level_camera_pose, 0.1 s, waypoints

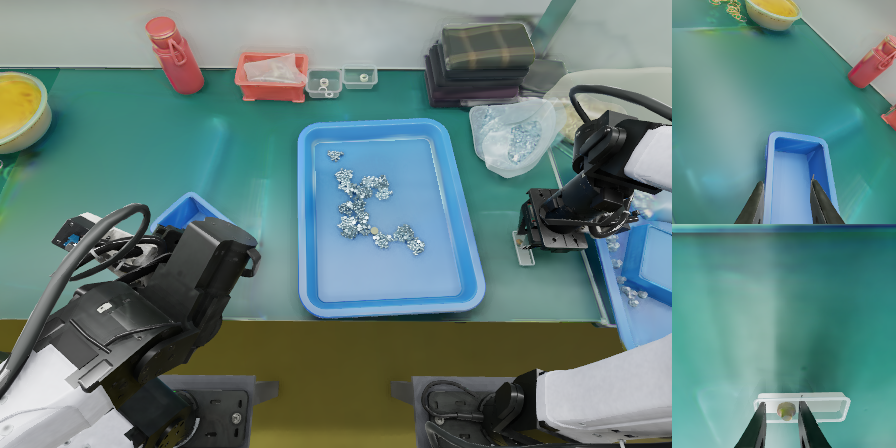R 334 540 215, -2 100 -2, -1 -2 -100, 21. L -249 428 166, -57 48 66, 58 -33 74, 31. Camera 557, 0 91 41, 100 0 0
R583635304498600498499498400021 L438607292443548566558467574031

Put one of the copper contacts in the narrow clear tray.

R580625304501600506505506400020 L438607292443549566559468574032
